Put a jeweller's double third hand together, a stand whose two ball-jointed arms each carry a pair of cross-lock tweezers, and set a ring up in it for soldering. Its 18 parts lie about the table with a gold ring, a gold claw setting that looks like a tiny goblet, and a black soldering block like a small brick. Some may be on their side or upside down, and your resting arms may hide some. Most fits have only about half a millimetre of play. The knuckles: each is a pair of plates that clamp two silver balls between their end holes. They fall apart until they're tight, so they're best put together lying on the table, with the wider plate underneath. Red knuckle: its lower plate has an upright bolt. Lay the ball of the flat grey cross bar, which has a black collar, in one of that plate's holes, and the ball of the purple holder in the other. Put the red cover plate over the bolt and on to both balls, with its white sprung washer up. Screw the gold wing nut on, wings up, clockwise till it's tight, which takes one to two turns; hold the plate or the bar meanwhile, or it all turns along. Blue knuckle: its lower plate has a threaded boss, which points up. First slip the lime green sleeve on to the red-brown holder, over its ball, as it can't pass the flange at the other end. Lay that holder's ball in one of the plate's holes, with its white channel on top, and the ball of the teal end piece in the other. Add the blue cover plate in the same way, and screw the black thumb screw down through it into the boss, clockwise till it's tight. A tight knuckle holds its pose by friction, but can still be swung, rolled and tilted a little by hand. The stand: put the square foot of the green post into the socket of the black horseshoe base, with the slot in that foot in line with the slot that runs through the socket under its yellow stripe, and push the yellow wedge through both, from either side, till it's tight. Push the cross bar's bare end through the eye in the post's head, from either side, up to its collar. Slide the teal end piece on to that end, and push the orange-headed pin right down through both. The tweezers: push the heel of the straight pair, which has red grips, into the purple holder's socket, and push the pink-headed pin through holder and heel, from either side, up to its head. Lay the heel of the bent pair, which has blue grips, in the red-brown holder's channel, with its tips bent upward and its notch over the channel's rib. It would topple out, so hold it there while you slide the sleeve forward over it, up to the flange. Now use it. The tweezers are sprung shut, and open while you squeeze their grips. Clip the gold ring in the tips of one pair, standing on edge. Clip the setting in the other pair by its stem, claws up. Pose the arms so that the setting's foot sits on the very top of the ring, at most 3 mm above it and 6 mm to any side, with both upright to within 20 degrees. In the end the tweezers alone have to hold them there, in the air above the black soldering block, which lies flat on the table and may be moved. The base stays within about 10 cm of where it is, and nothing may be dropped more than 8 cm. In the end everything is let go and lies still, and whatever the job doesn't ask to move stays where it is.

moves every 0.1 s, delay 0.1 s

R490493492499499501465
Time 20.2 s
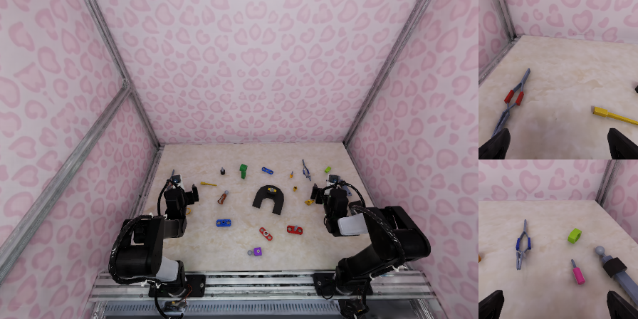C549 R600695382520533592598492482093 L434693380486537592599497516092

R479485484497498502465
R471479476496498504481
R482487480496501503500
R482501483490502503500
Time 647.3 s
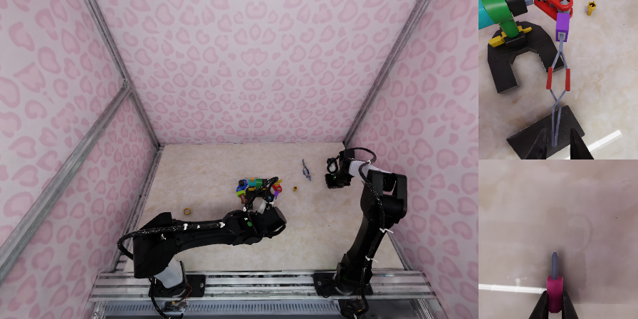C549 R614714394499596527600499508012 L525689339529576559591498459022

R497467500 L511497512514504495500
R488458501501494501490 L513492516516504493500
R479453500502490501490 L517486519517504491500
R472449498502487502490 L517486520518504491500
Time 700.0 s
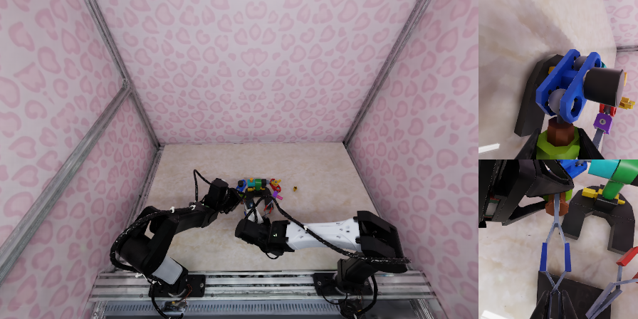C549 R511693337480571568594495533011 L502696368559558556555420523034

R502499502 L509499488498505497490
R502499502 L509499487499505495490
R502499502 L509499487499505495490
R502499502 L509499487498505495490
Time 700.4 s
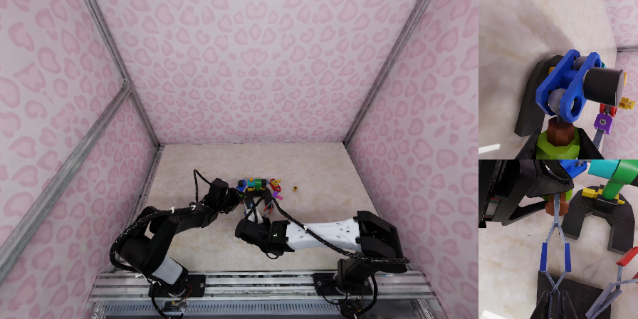C549 R511693337480571568594495533011 L502696368559557557555420523034

R502499502 L510499487498506496490
R502499502 L510499487498506496490
R502499502 L510499487498506496490
R502499502 L510499487498506496490
R502499502 L509499487498506496490
R502499502 L510499487498506496490
R502499502 L510499487498506496490
R502499502 L510499487498506496490
R502499502 L510499487498506496490
R502499502 L510499487497506496490
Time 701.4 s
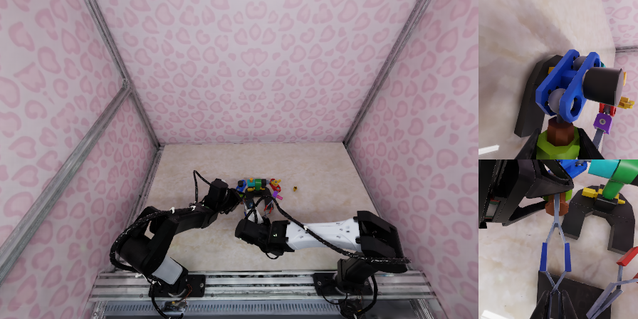C549 R511693337480571568594495533011 L502696368560557557555420523034

R502499502 L509499487497506496490
R502499502 L508499490498505497490
R502499502 L506499492498503498490
R502499502 L504500495499502498490
R502499502 L502500497499501499490
R502499502 L501500499500500500490
R502499502 L501500500
R502499502
R502499502
R502499502
R502499502
R502499502
R502499502
R502499502
R502499502
R502499501
R502499502
R502499501
R502499501
R502499501
R501499500 L500500500499502500490
R499500499500500500491 L500501501499504499490
L500501501498506499490
L501501501498508499490
L501501500499507500490
R500501498 L501502500499505500490
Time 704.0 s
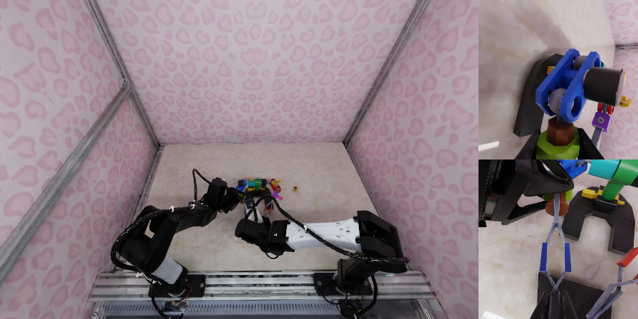C549 R511692338480570568594496533011 L502695369562557554555419522034

R500501497 L502502498500504500490
R500501497 L503502496501504499490
R500501497 L504503495501504498490
R500501497 L504503494501504498490
R500501497 L505503493502503497490
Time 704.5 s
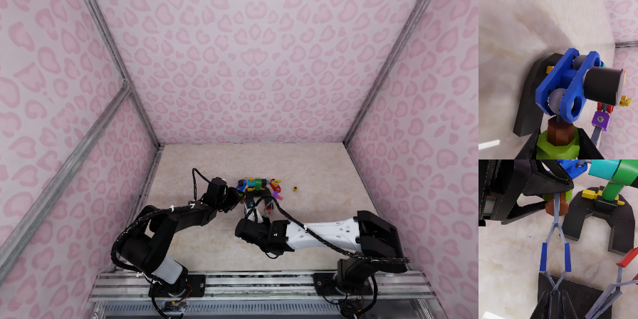C549 R511692338480570568594496533011 L502695369563557553555419522034

R500501498 L505503492502503497490
L505503492500504498490
L505502492499504500490
L504502493498504502490
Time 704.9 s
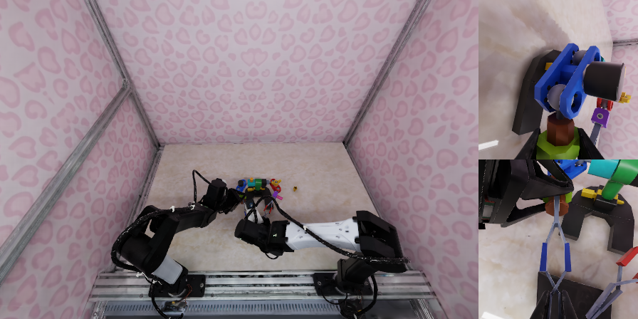C549 R511693338480570568595495532011 L503696368564555553553418521034

L504502492497504503490
L504502493497504504490
L504502493497504504490
L504502493499504503490
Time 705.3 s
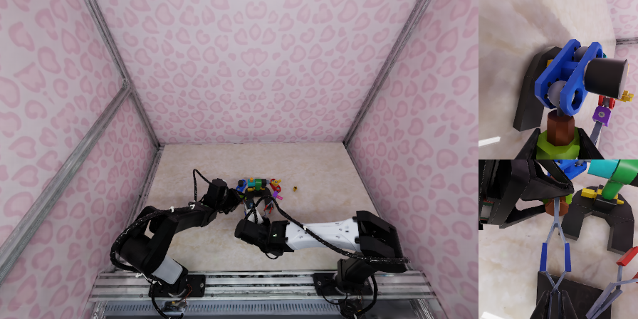C549 R511693338480570568594495532011 L503696367564558551555419522034

L504502492501503501490
L504502491502503499490
L505502490503502498490
L505501490503502497490
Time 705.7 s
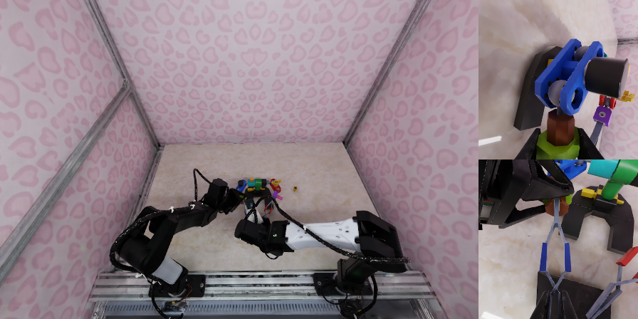C549 R511693338480570568594495532011 L503696366563558552555420522034

L504501491503501497490
L504501493501502498490
L504502493
L504502494499503501490
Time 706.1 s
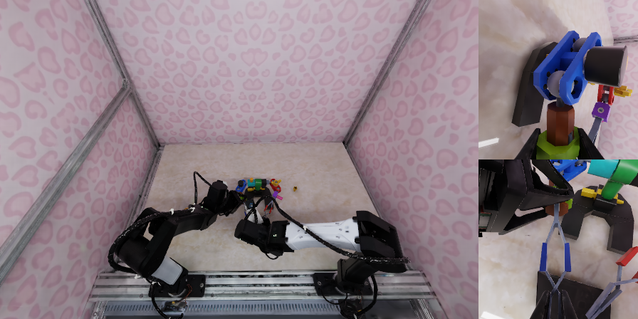C549 R511693338480570568594495532011 L503696365565555553554418521034

L504502494498504502490
L504502494498504502490
L504502494499504501490
L504502494499504501490
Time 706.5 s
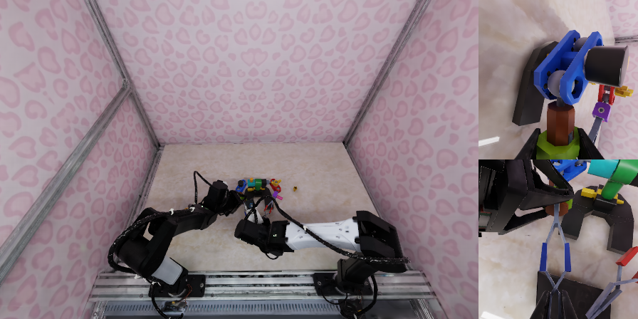C549 R511693338480570568594495532011 L503696365564556552554419521034

L504502494499504501490
L504502494499503501490
L504502494499503501490
L503502495
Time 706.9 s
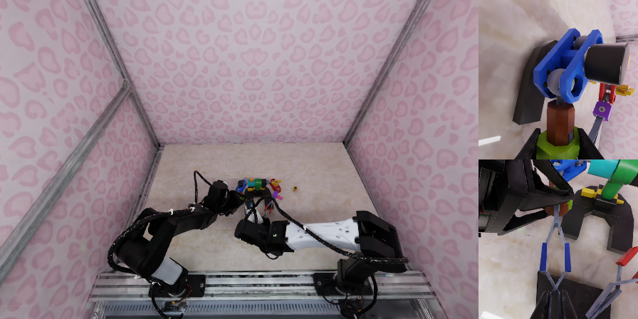C549 R511693338481570568594495532011 L504696364564557551555419521034

L503502497
L502502497
L502502497
L502502498
L502502498
L502501498
L502501498
L502501498
L502501498
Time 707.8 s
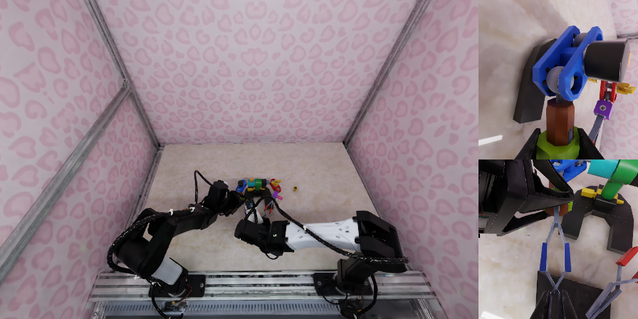C549 R511693338481570568594495532011 L504696364564557551556420521034

L502501498
L502501498
R500500500 L501501499
L500500501500500500490
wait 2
R500500500500500500514 L500500500500500500514
R500500500500500500512 L500500500500500500512
R500500500500500500510 L501500500500500500511
R505503499 L490499512503494501500
R508506498499500496500 L484498520505490502500
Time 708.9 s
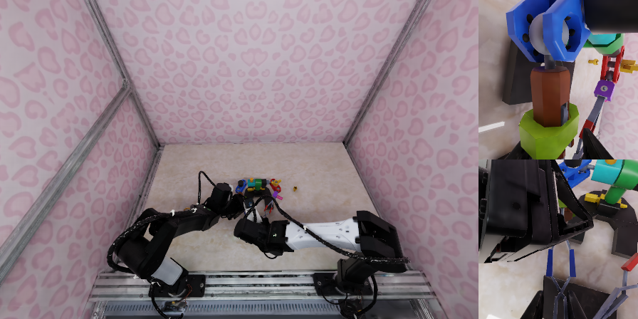C549 R509691338478569569595498532022 L509697358570558541556419519045

R508506498499500495500 L484497520505490502500
R510498491499500495500 L481491513505491502500
R512491484498500495500 L477486504504493502500
R512483479499501497500 L475481495504495501500
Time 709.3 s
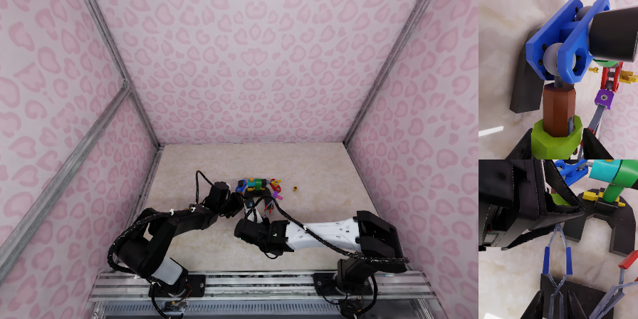C549 R511692337480570568594496532022 L505696361568558546555419520045

R510477476 L474480487503497501500
R509484484 L481490488
R510493493501503497500 L489498492
R509500500501503497500 L494506493497499503500
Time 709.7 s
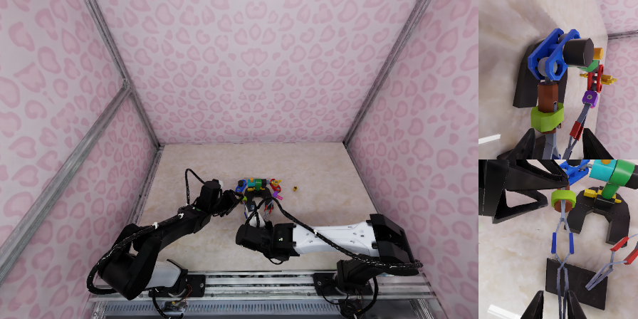C549 R512685331478571567594497534022 L499689361566554551554417518045

R507501501501503497500 L496508494497499502500
R504500501502502498500 L496506495
R504499501502502499500 L497505496
R502499501 L497503497
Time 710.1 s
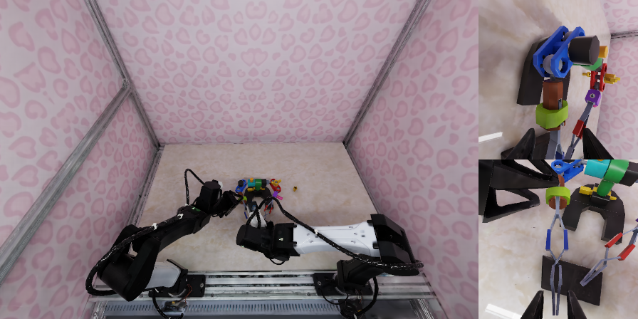C549 R513686331480572567594496533022 L499690360566556550555419519045

L498501498
hold
hold
hold
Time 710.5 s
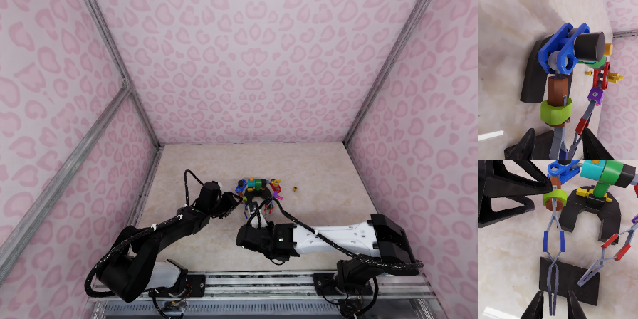C549 R514685331481571568595495531022 L498690359566557550555419520045

hold
hold
L492503502498494505506
L485505504495489510506
L476510506494484514500
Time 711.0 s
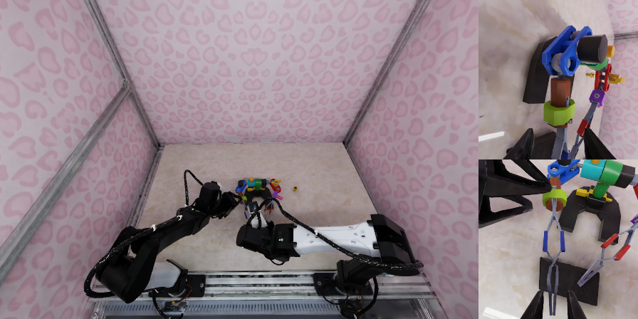C549 R514685331481571568595495531022 L497691359563559551557421522049

L473511507494482516500
L470512507494481518500
L467513506495481519500
L465512505496481520500
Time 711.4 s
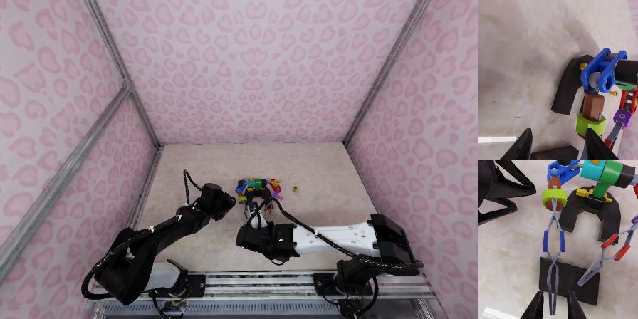C549 R514685331481571568595495531022 L489696360544571556564432536051

L463512503496480521500
L462512502496481522500
L460511501497481523500
L459510500497481524500
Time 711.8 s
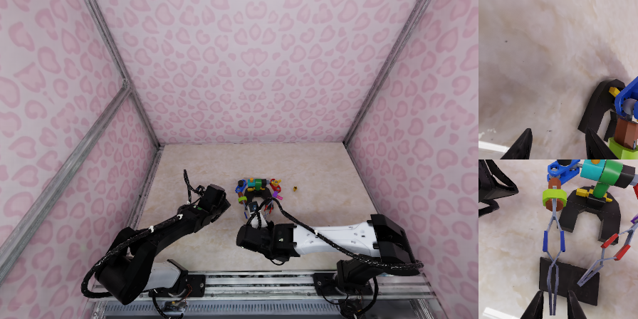C549 R514685331481571568595495531022 L479700360519579559569447549051

L458508498498482524500
L459505497499483525500
L458502497501484526500
L459500496502485527500
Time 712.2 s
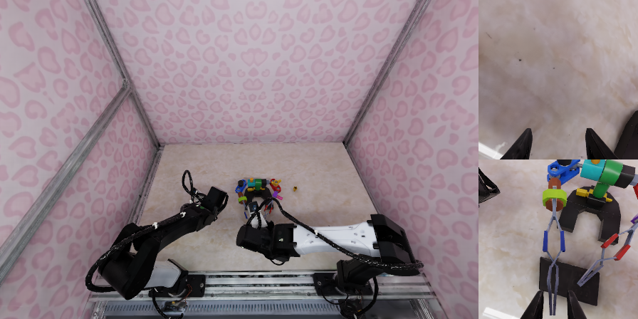C549 R514685331481571568595495531022 L468703359492581558571463560051

L459497496502485527500
L460496496503486528500
L461495495503487528500
L463495495505489529500
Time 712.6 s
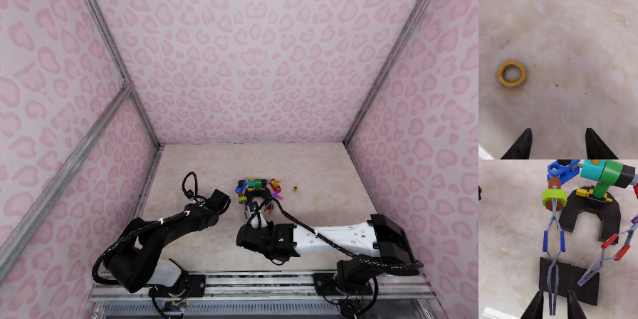C549 R514685331481571568595495531022 L457703358466575557570479568051

L465496494505490529500
L473498494504492523500
L479503494503494518500
L484505495503496514500
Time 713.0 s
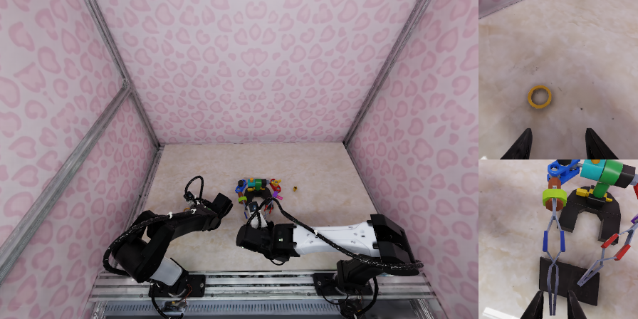C549 R514685331481571568595495531022 L449703357447562557568492573051

L486508495503497512500
L489508496502498510500
L491506497502498509500
L493505498502498508500
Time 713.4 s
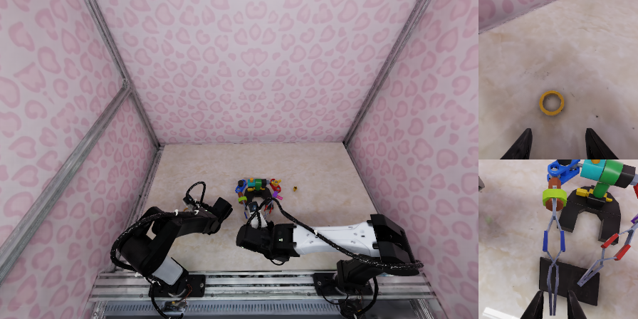C549 R514685331481571568595495531022 L446706355440557557567496574051

L492506497502498509500
L492507496501498509500
L493505497501498507500
L495501498501499506500
